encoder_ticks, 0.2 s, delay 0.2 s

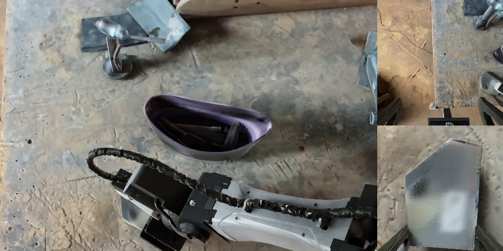R joints 59 103 61 -27 0 2, 201 47 22, 19 29 -94, 84 -54 0, 75. L joints 14 78 99 -85 6 12, 278 330 298, 45 0 -89, 0 -100 0, 93. Camera 2 1 859, 40 -1 -92, -7 -100 -2
2716,3221,2739,1736,2053,2065,75,2202,2940,3178,1084,2115,2183,93

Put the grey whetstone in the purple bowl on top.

2716,3184,2788,1653,2053,2065,34,2202,2940,3178,1084,2115,2183,93
